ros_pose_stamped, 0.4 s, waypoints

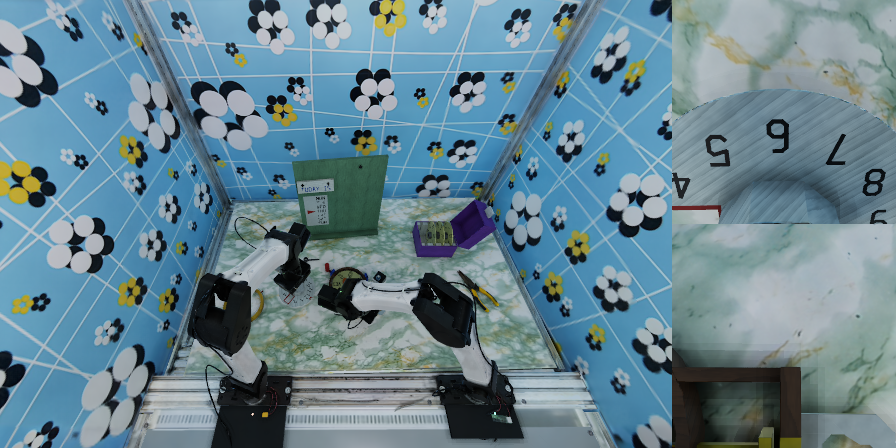R 248 -34 25, 45 -39 -80, -65 -76 0, 15. L 281 208 85, 0 -1 -100, 82 -57 1, 46. Camera -129 66 893, 64 1 -77, 0 -100 -2
right_pose: {position: {x: 0.2482, y: -0.0339, z: 0.0245}, orientation: {x: 0.891, y: -0.329, z: 0.293, w: 0.108}}
right_gripper: {position: 0.0154}
left_pose: {position: {x: 0.2809, y: 0.2077, z: 0.0850}, orientation: {x: 0.885, y: 0.466, z: 0.000, w: 0.003}}
left_gripper: {position: 0.0457}

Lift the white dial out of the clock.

right_pose: {position: {x: 0.2480, y: -0.0335, z: 0.0247}, orientation: {x: 0.893, y: -0.330, z: 0.286, w: 0.107}}
right_gripper: {position: 0.0000}
left_pose: {position: {x: 0.2774, y: 0.2336, z: 0.0481}, orientation: {x: 0.891, y: 0.454, z: 0.003, w: 0.005}}
left_gripper: {position: 0.0000}
